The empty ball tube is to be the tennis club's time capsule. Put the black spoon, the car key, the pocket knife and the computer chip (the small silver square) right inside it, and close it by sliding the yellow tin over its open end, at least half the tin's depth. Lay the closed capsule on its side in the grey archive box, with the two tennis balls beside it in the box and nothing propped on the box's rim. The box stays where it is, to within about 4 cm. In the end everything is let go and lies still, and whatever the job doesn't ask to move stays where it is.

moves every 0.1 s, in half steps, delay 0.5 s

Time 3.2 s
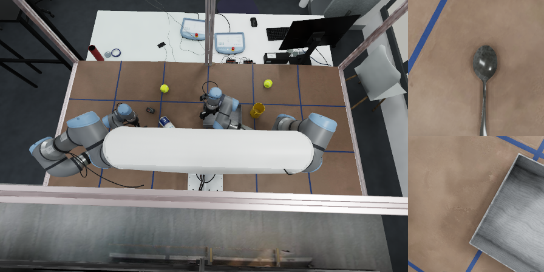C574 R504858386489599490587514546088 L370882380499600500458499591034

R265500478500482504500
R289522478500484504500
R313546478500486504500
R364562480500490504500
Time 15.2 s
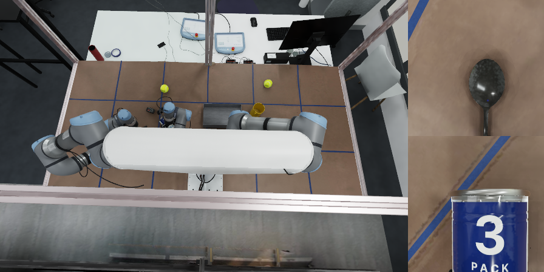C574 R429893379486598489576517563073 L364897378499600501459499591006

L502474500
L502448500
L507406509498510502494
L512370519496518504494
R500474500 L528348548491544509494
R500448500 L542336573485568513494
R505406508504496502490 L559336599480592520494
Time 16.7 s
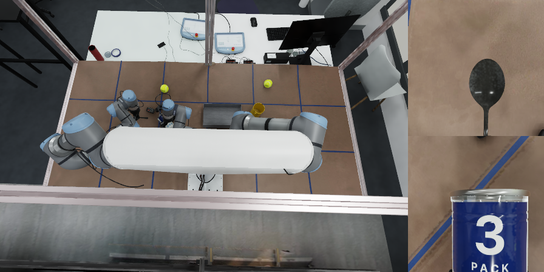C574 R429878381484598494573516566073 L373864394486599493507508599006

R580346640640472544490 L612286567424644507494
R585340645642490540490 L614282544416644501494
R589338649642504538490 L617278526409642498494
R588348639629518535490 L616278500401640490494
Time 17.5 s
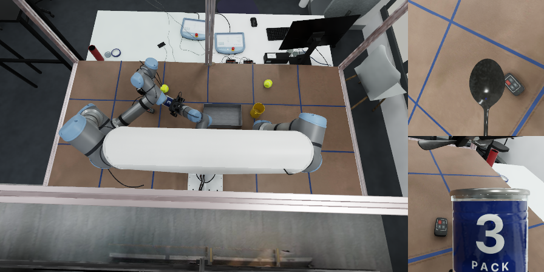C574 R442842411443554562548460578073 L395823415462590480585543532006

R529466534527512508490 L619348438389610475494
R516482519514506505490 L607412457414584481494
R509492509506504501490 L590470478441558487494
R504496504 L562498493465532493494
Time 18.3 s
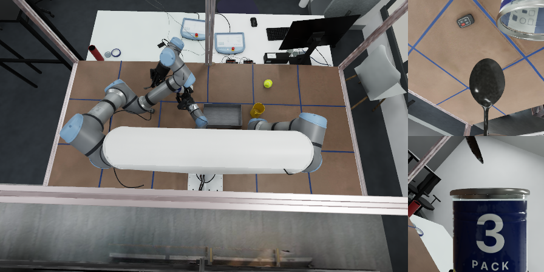C574 R455820432450495586565432534073 L420782408443572460564509424006

L506502501
L504500502
hold
hold
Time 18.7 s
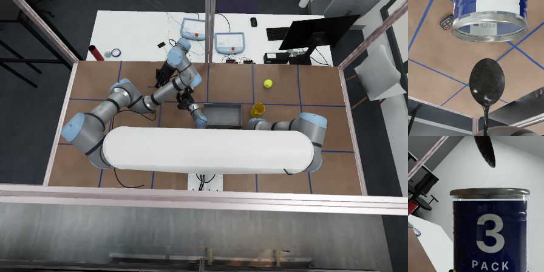C574 R456819433450494587566432533073 L426782407440568458557499418006

hold
hold
hold
hold
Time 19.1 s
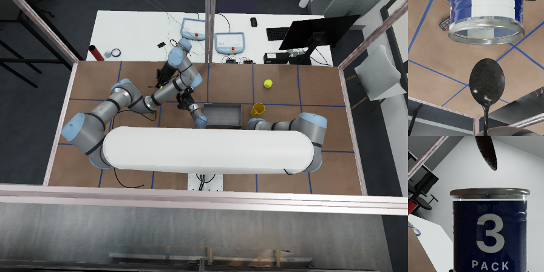C574 R456819433451494587566432533073 L426782407440568458556499417006

L509508511
L520514524498502502494
L535534535
L548550540
L554564542
L558574541
L555572537
L551568532
L538548523
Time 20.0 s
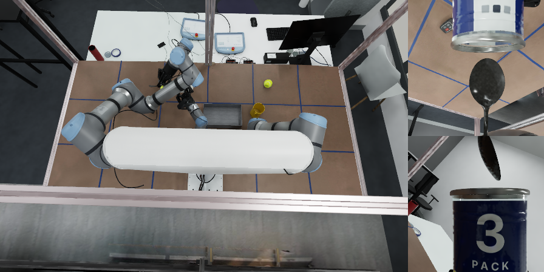C574 R455819433450494587566432533073 L429784410439568459555499417006

L525532514
L515518507500500500517
L508510503500500500517
L504506502500500500517
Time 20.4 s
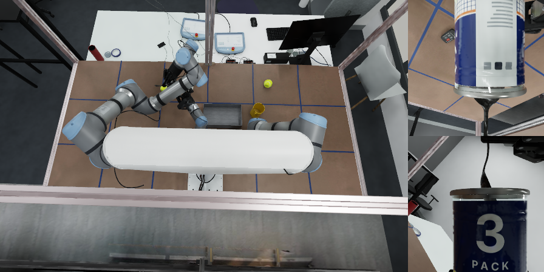C574 R455819433450494587566432533073 L435792415439567459555499416006

L502502500500500500517
L502500500500500500508
hold
hold
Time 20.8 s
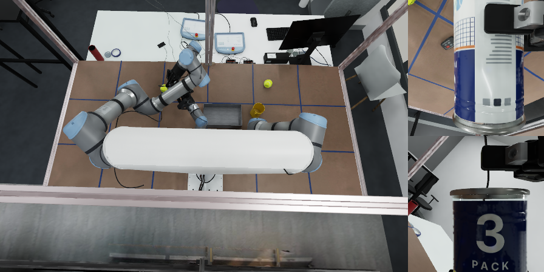C574 R456819433450494587566432533073 L439797417439567459555499416006

hold
hold
hold
hold
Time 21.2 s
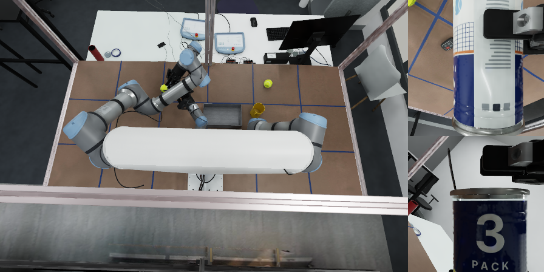C574 R455819433450494587566432533073 L439797417439567459555499416023

L487476493
L475454486
L432440480512488501539
L390430477524478502539
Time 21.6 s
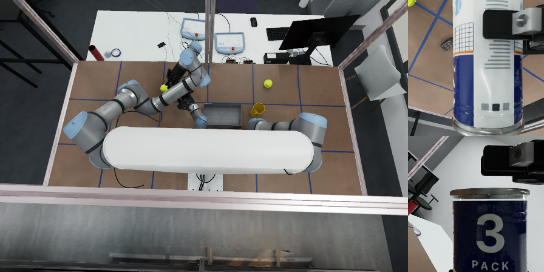C574 R455819433450494587566432533073 L439797417439567459555499416023

L342464484542460502539
L311498492559446505539
L289530500571434506527
L278552505577428505513
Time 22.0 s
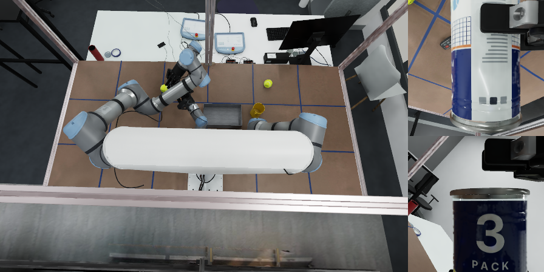C574 R455819433450494587566432533073 L438795416439567459555499416023

L282576507583416505500
L286596508587406503500
L312626506586392499500
L336648506586382495500
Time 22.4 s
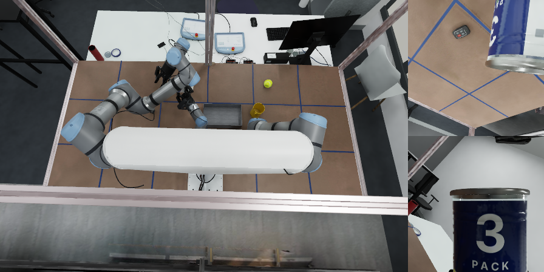C574 R455819433450494587566432533073 L422790414443573461566512426055

L378672503581376489500
L410688502577372485500
L458702500567372480500
L496712496558374477500
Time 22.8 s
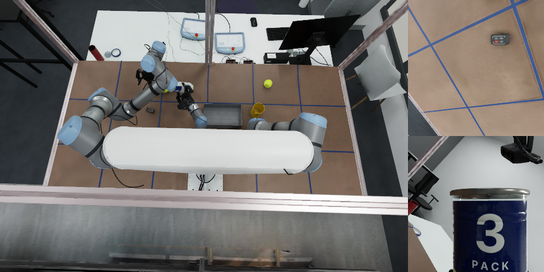C574 R455819433450494587566432533073 L397799416453583471585533459062

L540718493546382474500
L567722490538386473500
L588724490532392471500
L597724490528396472500
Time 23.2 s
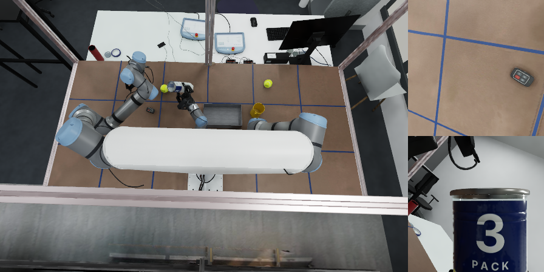C574 R455819433450494587566432533073 L380819417468593482592535517062

L587712488522412474500
L571700490516428479500
L547670490511452485500
L528642494507470491500
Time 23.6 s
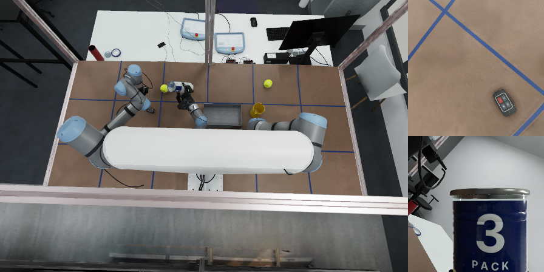C574 R455819433450494587566432533073 L383843417484598492574517565062

L514600495504482496500
L506564495502490498500
L500536498
L498518498
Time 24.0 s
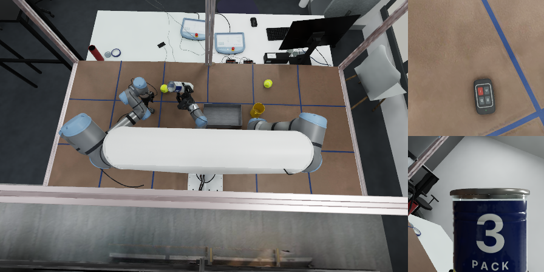C574 R455819433450494587566432533073 L394869417497600498546503589062

L498510500
L496506500
L496504500
hold
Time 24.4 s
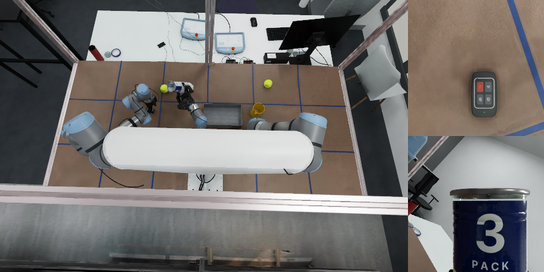C574 R455819433450494587566432533073 L397882416500600500537500593062

hold
hold
hold
hold
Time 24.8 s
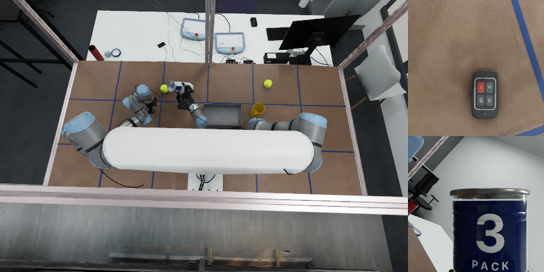C574 R455819433450494587566432533073 L397884416500600501536500593062

hold
L488514505
L477532510
L469552513
L465568515
L473570510
L483570508
L492550505
L498534502
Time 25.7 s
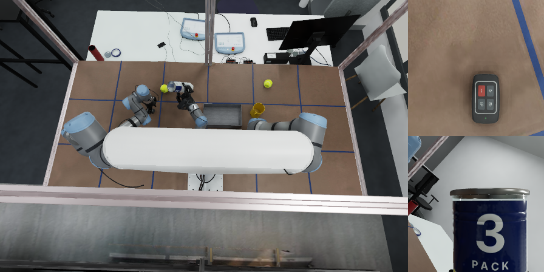C574 R455819433450494587566432533073 L395885417500600500536500593062

L500518502500500500460
L500510500500500500460
L502504500500500500460
hold
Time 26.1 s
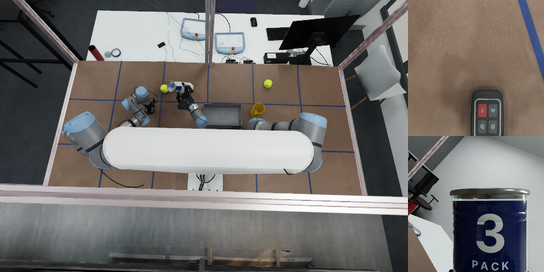C574 R455819433450494587566432533073 L391893418499600500536500593062

L504500500500500500460
L502500500500500500460
L502500500500500500460
L500500500500500500460
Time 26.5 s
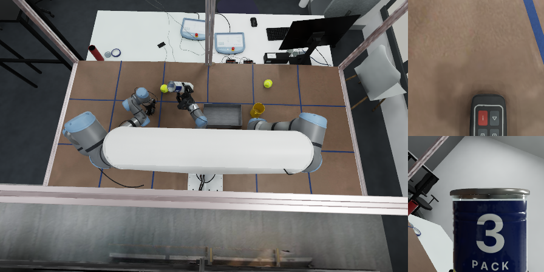C574 R455819433450494587566432533073 L391896418499600500536500593056

hold
L500474500
L500446500
L502400500498506498490
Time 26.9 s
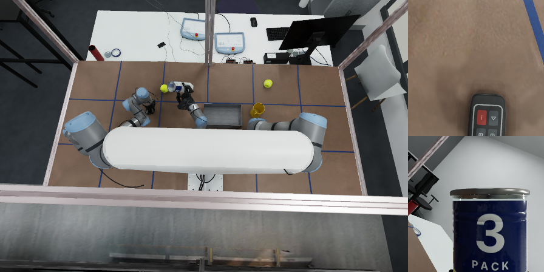C574 R455819433450494587566432533073 L391897418499600501536500593040

L504360500496510498490
L514324497488524497490
L522298494482538498490
L531280491474552496490
L539268489469564495490
L545262486465570495490
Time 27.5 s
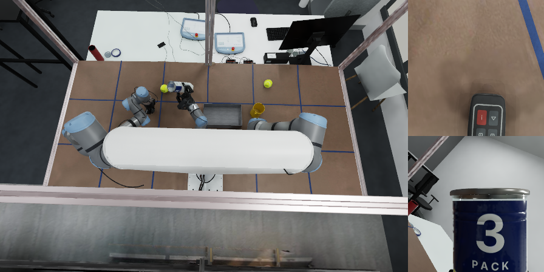C574 R455819433450494587566432533073 L392891418499600500537500593040

L547260486463574495490
L551258484461580493490
L553258483459584493490
L559258481453592492490
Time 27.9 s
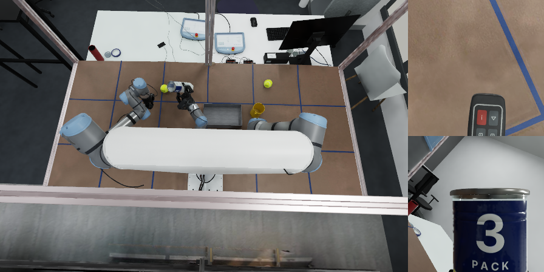C574 R455819433450494587566432533073 L394869418499600493550506587040

L563258481449600492490
L568262478443610491490
L574262476439618491490
L580278475435628492490
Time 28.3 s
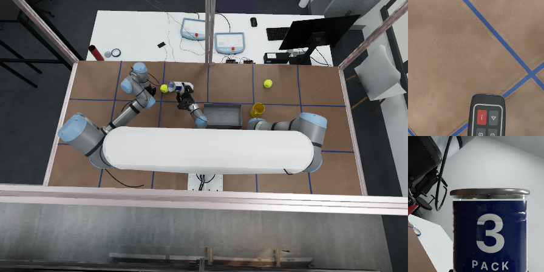C574 R455819433450494587566432533073 L400842417496598478574517565040

L584294475431636492490
L586328476429640492490
L588360476427642492490
L591414486431632492490
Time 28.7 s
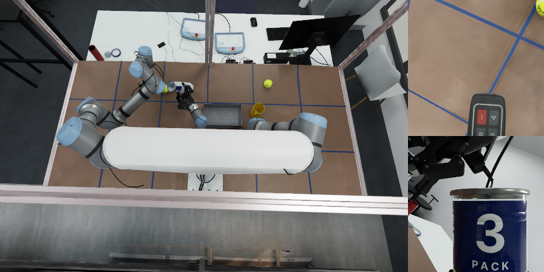C574 R455819433450494587566432533073 L407814415486592463593525527040

L596458496435622494490
L585502507451590496490
L573534514468562497490
L551536514482536498490
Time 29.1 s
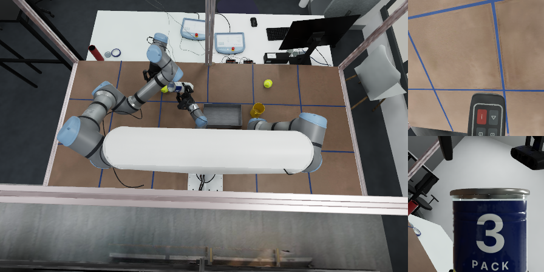C574 R455819433450494587566432533073 L417790412465581453592521468040

L531528509490518499490
L516516505496508498490
L508508501
L504504500
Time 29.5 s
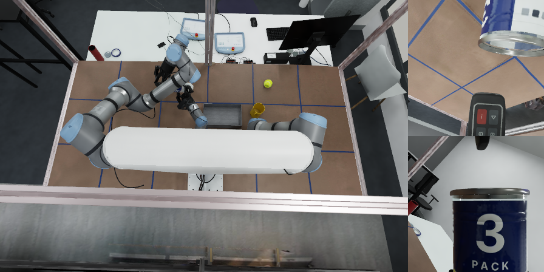C574 R455819433450494587566432533073 L428783411443570456564504424040

hold
hold
hold
hold
